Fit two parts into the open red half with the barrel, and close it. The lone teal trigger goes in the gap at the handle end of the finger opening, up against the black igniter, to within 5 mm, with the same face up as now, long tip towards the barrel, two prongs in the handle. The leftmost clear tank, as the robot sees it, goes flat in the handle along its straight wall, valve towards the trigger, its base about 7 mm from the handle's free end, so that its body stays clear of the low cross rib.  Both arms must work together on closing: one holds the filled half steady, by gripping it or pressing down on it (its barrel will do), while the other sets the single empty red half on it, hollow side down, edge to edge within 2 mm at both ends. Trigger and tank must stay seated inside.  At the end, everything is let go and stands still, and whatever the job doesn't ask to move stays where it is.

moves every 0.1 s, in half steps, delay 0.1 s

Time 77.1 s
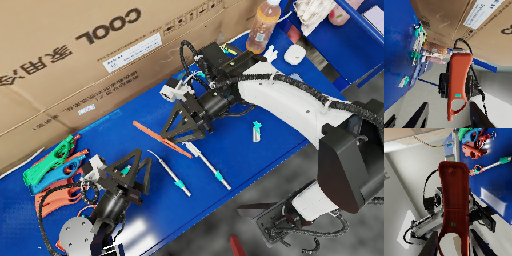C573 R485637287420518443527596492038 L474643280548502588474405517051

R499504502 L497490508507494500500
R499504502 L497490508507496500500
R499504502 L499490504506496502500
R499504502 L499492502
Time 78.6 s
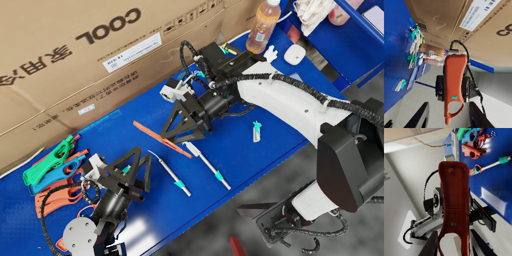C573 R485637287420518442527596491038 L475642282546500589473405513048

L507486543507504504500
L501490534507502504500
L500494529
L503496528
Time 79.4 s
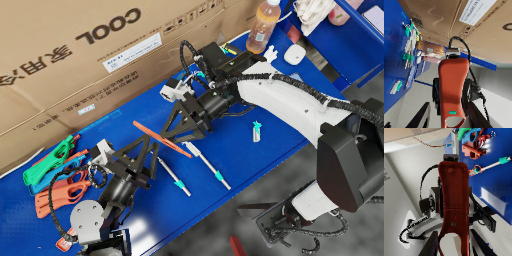C573 R485637287420518443527596491038 L479641288550498587475404512047

L498496525
L497498522502498501495
L497500519502498501495
L496502517501498503492
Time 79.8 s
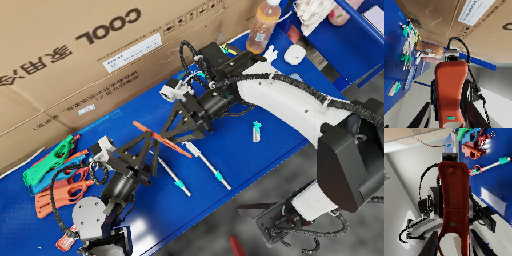C573 R485637287420518443527596491038 L479640290550498587475404512043

L496502517501498503492
L497500515501498503492
L496500514502498501492
L495504511499498502492
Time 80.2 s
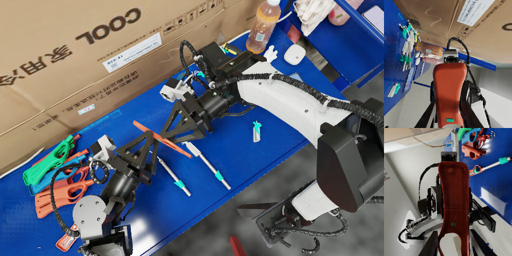C573 R485637287420518443527596492038 L479640290549497587475404511032

L496502509500500500492
L498498506500500500492
R502500497 L498498503500500500495
R503500495 L498498503500500500495
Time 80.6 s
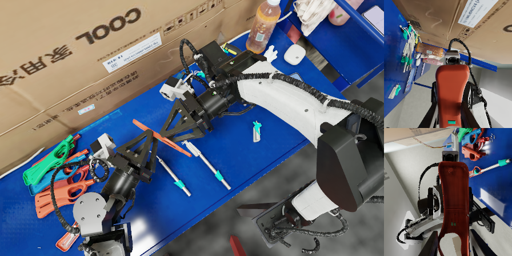C573 R485637287420518443527596493038 L479641291549498587476404511028

R502500494 L499498502500500500506
R502500494
R502500494
R503500495
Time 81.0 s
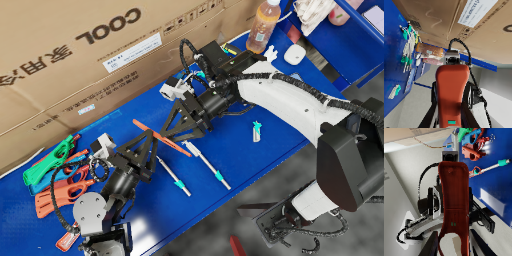C573 R485637287420518443527596493038 L479641291549498587476404511028

R502500494
R502500494
R502500494
R502500494
R502500494497500498515
R502500494497500498515
R503500495497500498509
R504500498 L499510494
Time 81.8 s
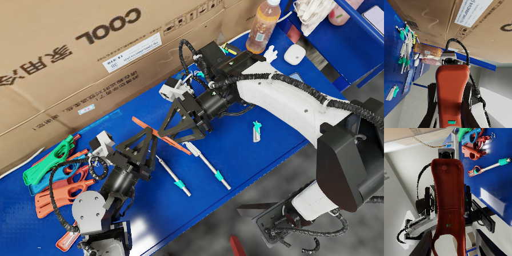C573 R485637287420518443527596492051 L479639292549497587476403510028

R504500498 L499512494
L499512494
R521496512 L493512481
R538492525 L486512467
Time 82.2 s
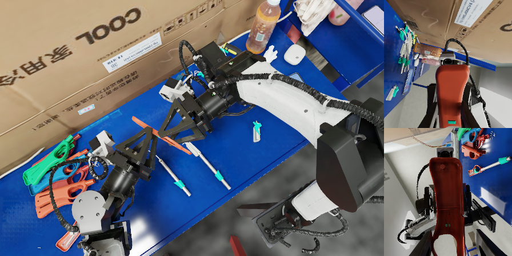C573 R485637286420518442528596491051 L479639292549497587476403510028

R533492526 L482514462489496498500
R523494520 L479506460484492499500
R505500496510494507500 L479500455477488499500
R490506493519488510500 L471512450465482499500
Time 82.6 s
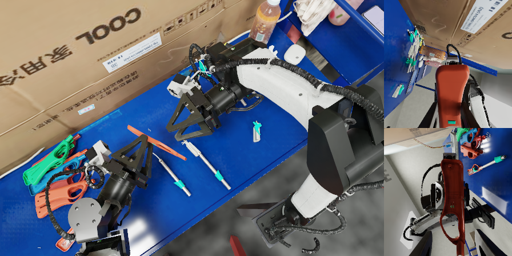C573 R489637289420517443528595490051 L476641288546502589475404515028

R477516492529482517495 L463534447454478496500
R467526488536476521495 L458554448446474495500
R461530486541472525492 L457568445439472494500
R461530486545472527492 L457568445438472493500
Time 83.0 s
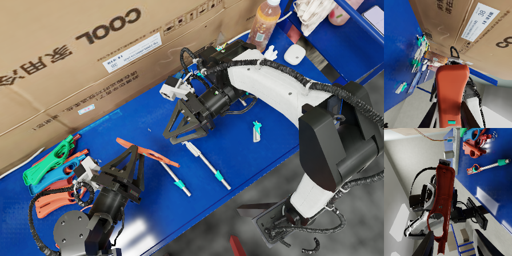C573 R486639287424518438521598502046 L471640281536515592472408526028

R463530487546472528492 L457554445441472495500
R463530487546472528492 L456540447445472497500
R461534491548472529492 L457534445447474496500
R458536491550472530492 L457534441447474496500
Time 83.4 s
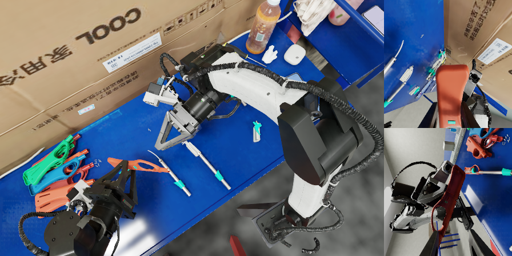C573 R480643282432522430506597524033 L464648273523542588464420548028

R457538493551472531495 L460536438447474496500
R456538495551472531500 L462532437447474496500
R454538496551472531500 L462528434449474498500
R454540496550472533500 L462524434449472498500
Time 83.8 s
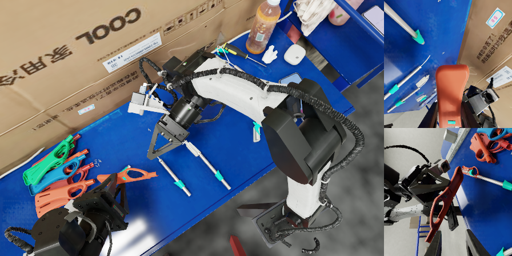C573 R475647279438527426492591540029 L458652267514560579456433560028

R454540496550470533500 L460528433449472498500
R452540497552470534500 L463532433447472496500
R452540497552470534500 L462534430447472494500
R452540497550472533500 L464532428447472494500
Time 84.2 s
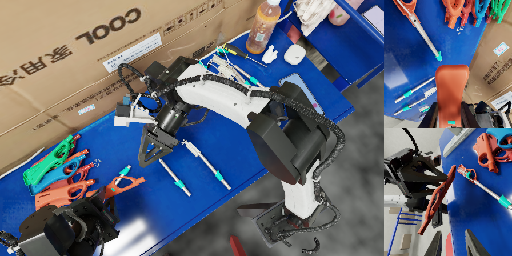C573 R469652275446536424471577557029 L451656258504579562447449568028

R451542499550472533500 L464528428447470494500
R451542499550472533500 L465526429447470494500
R448542499550470533500 L466524428447470494500
R448542499549470535500 L467524426447468494500
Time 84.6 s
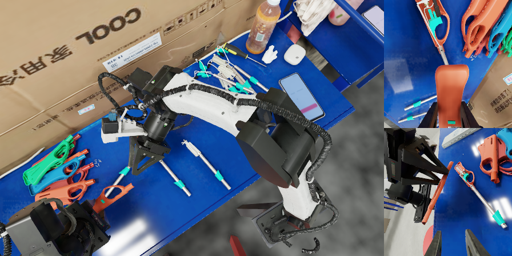C573 R464657272452545425454560565029 L444659251498591541438467571028

R447542501549470535500 L468524424447468494500
R448542499549470535500 L470522423447468494500
R445542500549470535500 L468520421447468494500
R444540501551470536500 L469518420446468495500
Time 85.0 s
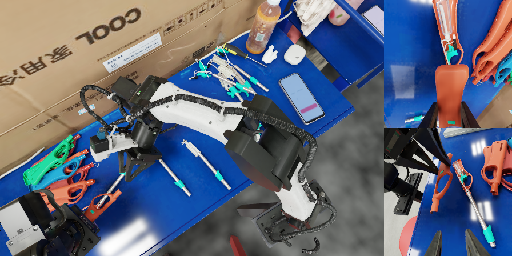C573 R459661269456552427439543567029 L439663245495597522429481568028

R446540503547472534500 L476530424450470496500
R449536505544476531500 L483540431457474496500
R453532510537480527500 L489542437463478495500
R461524512529486521500 L498530448472482496500
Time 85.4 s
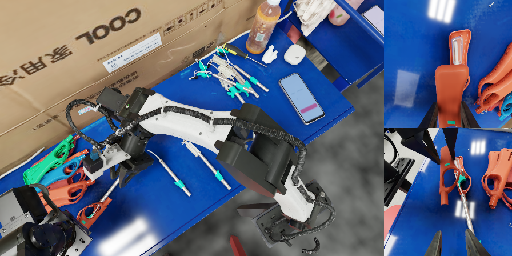C573 R454665266459560431426523564029 L433668239494600503422494562028

R464528515524488518500 L505518456479486496500
R467532514522490517500 L511510462483490496500
R468534512521490516500 L511508464484492495500
R469532511519492515500 L513508466484492495500
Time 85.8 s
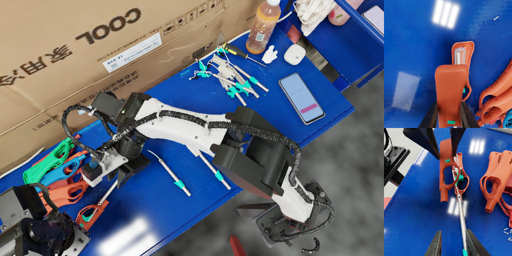C573 R452668266460564434422514561029 L432670237494600498420496559028

R473532508516492513500 L513508466486492493500
R474534507514494512500 L515508467486494493500
R477538506512494510500 L513506473489496495500
R478538505512494510500 L508504484493498496500
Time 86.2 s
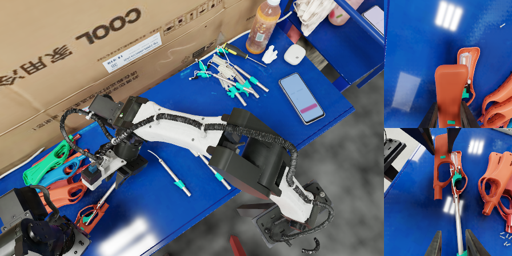C573 R450670266459565436420508559029 L433671234495600494418500557028

R484536506512494508500 L505502492
R487532506508496505500
R489530505508496503500
R491528506505498503500
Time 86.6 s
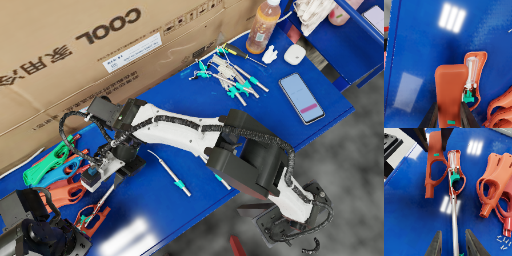C573 R449671266458566437419504558029 L433671232496600491418502557028

R491526506505498503500
R491526506505498503500
R493524503
R496516502
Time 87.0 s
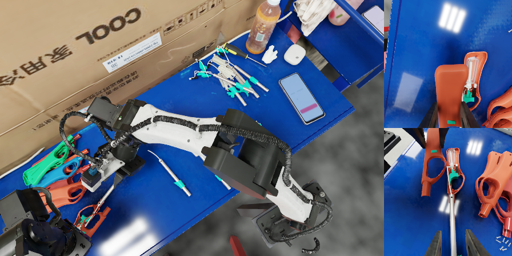C573 R448674267458566438418502558029 L433671232497600491418502557028

R497506501
hold
hold
hold
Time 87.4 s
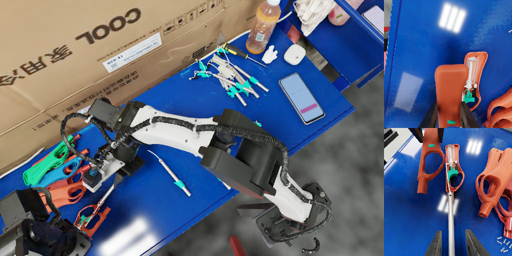C573 R447675267458567439418501558029 L433671232497600491418502557028

hold
R499512497
R499522497
R498530496
R498526499
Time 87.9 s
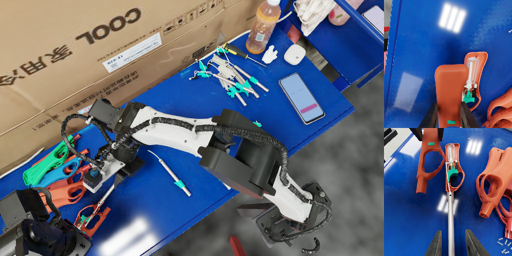C573 R447676267458567439418501557029 L433671232497600491418502557028

R497522501
R497518501
R499518502
R500516500
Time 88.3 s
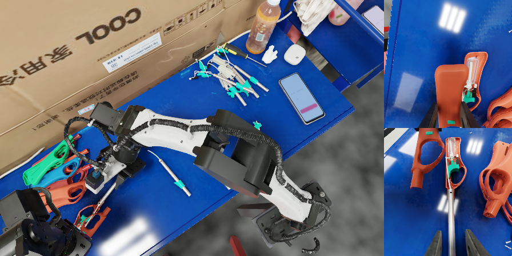C573 R447680266458567438418501557029 L433671232497600491418502557028

R500516500
R500516500
R500514500
R500512500
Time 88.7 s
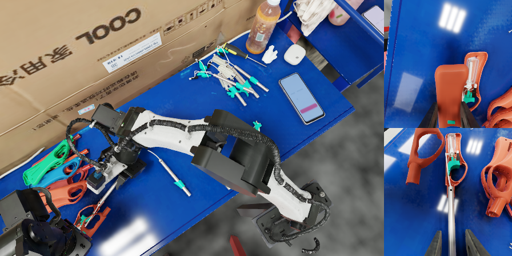C573 R447682266458567439418501557029 L433671232497600491418502557028

R500508500499500497495
R500504500499500497495
R500502500499500497495
R499498502500500500495
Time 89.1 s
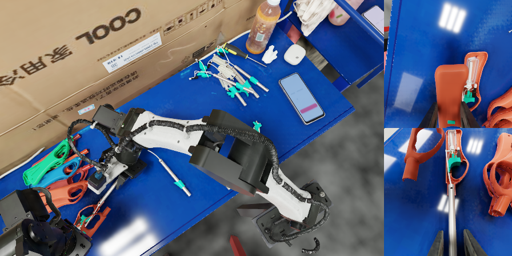C573 R447683266458567438418501557024 L433671232497600491418502557028

R497498501500500500495
R497498501500500500495
R497498501500500500495
R497498501500500500495
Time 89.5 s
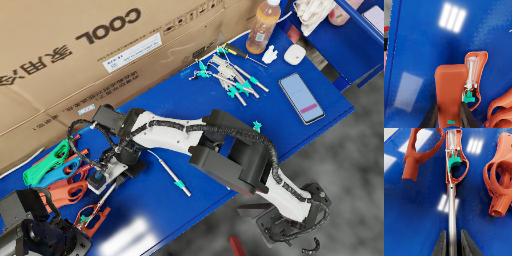C573 R447684266458567438418501557018 L434671232497600491418502557028

R497498501500500500495
R496498502500500500495
R499498502500502500495
R499498502500502500495
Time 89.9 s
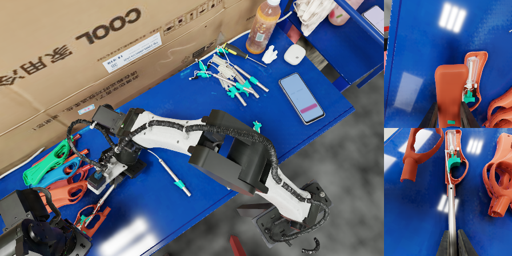C573 R447684266458567438418501557011 L434671232497600491418502557028

R502498501500502500495
R502498501500500500495
R502498501500500500495
R502498501500500500495
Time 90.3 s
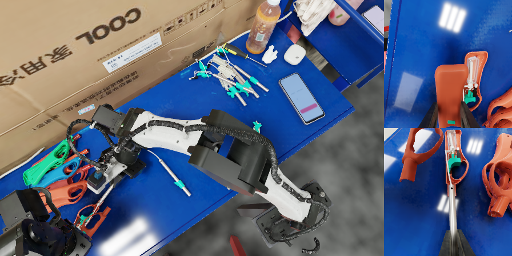C573 R447684266458567438418501557008 L434671232497600491418502557028

R502498501500500500507
hold
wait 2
L480508513501500503500
L461516522
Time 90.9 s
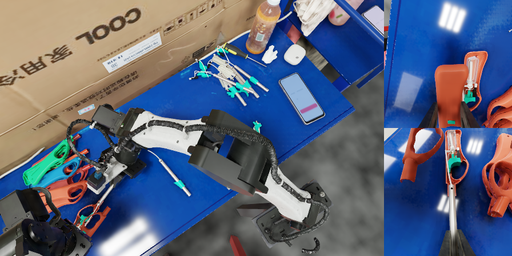C573 R447684266458567438418501557008 L433671232497600492417502556028

L451520527502500504500
L448512535506502506500
L449502538509504511500
L460496531508504510500
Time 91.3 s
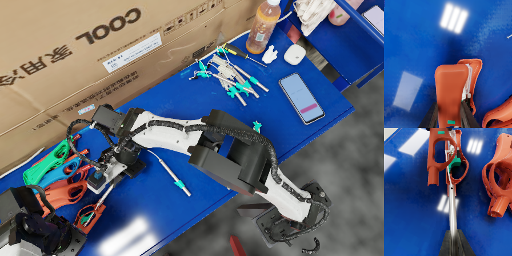C573 R447684266458567438418501557008 L429675234498600490416504554028

L473502523504504508500
L479506517504504505500
L483510515504504505500
L485510512502504504500
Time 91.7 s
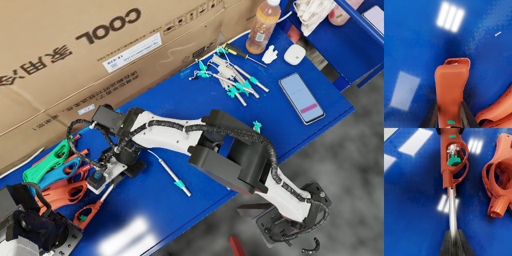C573 R447684266458567438418501557008 L426677236496600493416501555028

L490514508
L493518503
L497520501
L497516501
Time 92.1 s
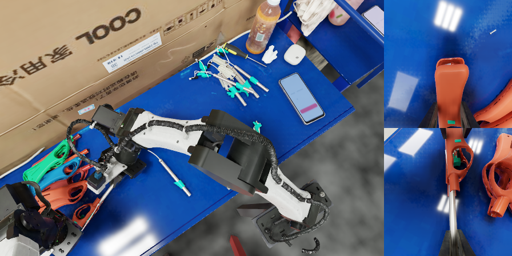C573 R447684266458567438418501557008 L425678237495600494417499555028

L497510501
L496506502
L497504501
L498504499
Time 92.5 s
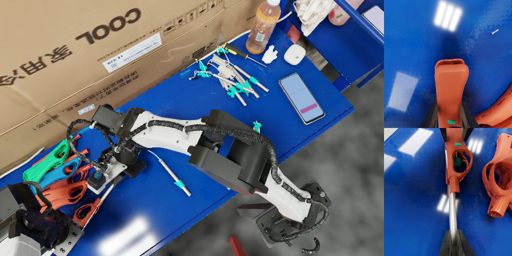C573 R447684266458567438418501557008 L425679238495600494417499555028

L498504499
L498504499
hold
hold
hold
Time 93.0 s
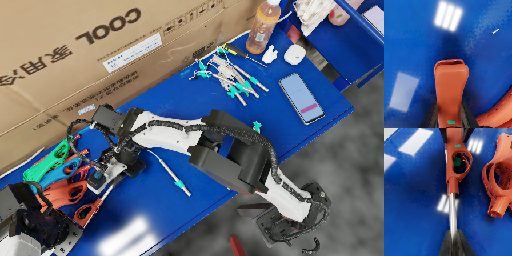C573 R447684266458567438418501557008 L425680238495600494417499556028

hold
L497502498
L497504498
L498508496496498499500
L499510494
L499510494494498498500
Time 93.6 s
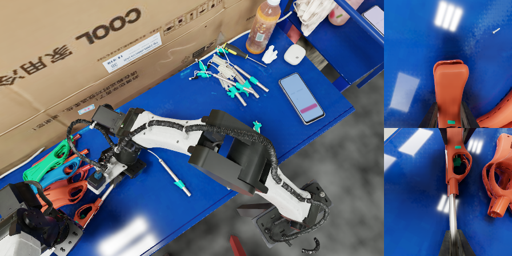C573 R447684266458567438418501557008 L425681238496600493417501556028

L499508494
L499508494496498499500
L499506494
L499506497
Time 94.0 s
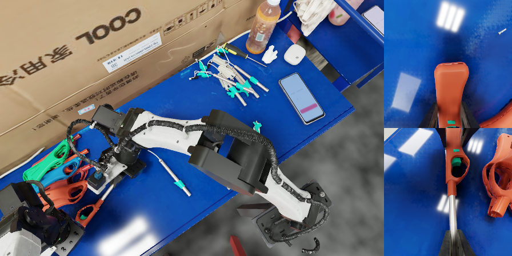C573 R447684266458567438418501557008 L425682237497600492417502556028

L499506494
L499506494
L499506497
L499506497
L498506496
L498506496
L501506496
L499502497498500499514
L501500498500500500514
L501500498500500500509
hold
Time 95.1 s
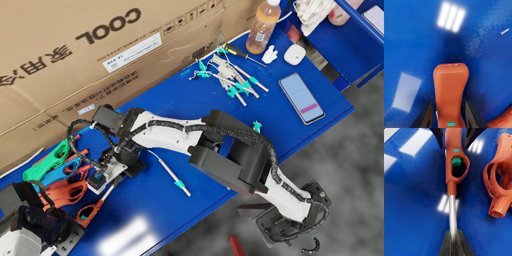C573 R447684266458567438418501557009 L425682237497600491417503556041

L500502500
L501508498
L501512498
L501512498
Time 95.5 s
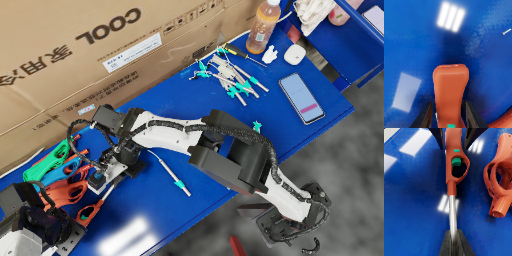C573 R447684266458567438418502557009 L425683237497600491417503556041

L499506502
hold
L499500502502500501495
L499500502502500501495
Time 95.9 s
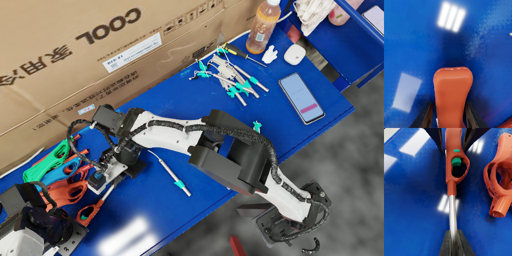C573 R447684266458567438418502557009 L425685237497600491417503556040

L499500502502500501495
L501498498500500500495
L501498498500500500495
L504498498500500500495
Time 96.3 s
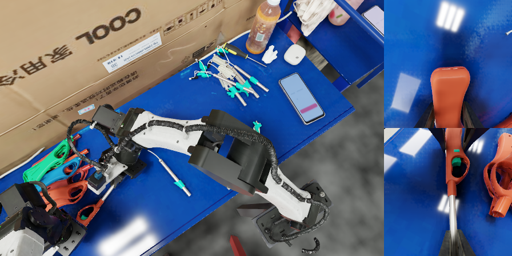C573 R447684266458567438418502557009 L425685237496600492417502556033

L504498498498500499495
L504498498500500500495
L503498499500500500495
L504498498500500500495
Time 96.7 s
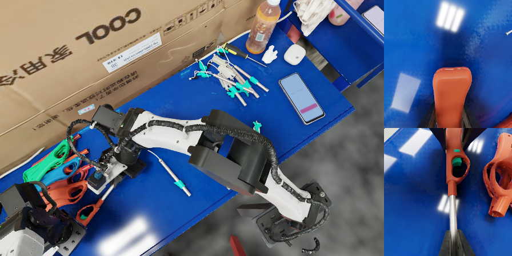C573 R447684266458567438418501557008 L425685237496600492417502556030

L504498498498500499495
L504498498498500499508
hold
hold
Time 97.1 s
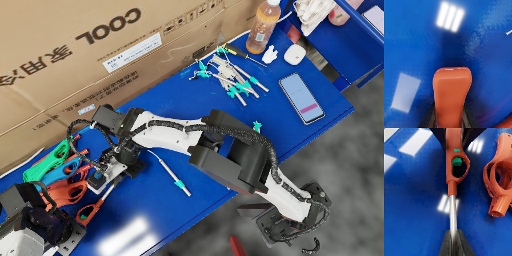C573 R447684266458567438418501557008 L425685237496600492417502556029

hold
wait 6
R500500500502500501490 L501500498500500500524
L501500498500500500524
R498500499500500500521 L499502502502500501514
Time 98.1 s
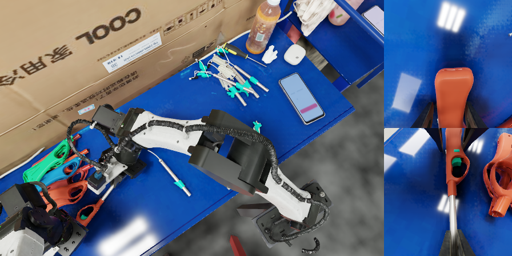C573 R447684266458567438418501557008 L426684236497600491417503556046

R497500501500502500521 L496502507
R497500501500502500516 L496502507
L496502507
L494502506
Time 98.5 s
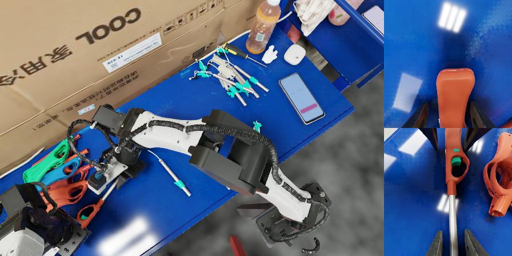C573 R447684266458567439418501557027 L426684236498600490417504556052

L494502506
R500494500 L496494507
R500486500 L496488507
R500466500 L496468507
R498444499 L494446506
R509416497497500501540 L502416497503500502527
R519394496497500501540 L508390491503500502527
R532382495499500502533 L523382477502500501514
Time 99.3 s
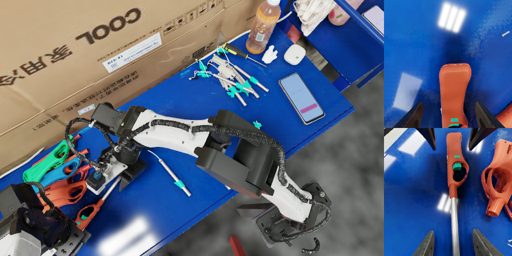C573 R449676266458568439418501557066 L426677236496600492417501556079

R542378491499500502514 L536384464
R532416495497500501507 L532420466
R524458499 L523452477
R516494501494498494500 L512474489
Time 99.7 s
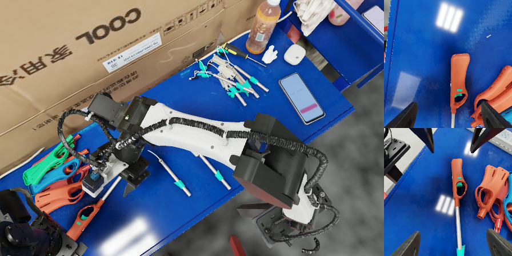C573 R452660264456567440418497557079 L429665232496600492417501556079

R511506502494498494500 L507480497
R508506503494498494500 L502482501
R504504505495500497500 L499482504
R501504506 L498484506
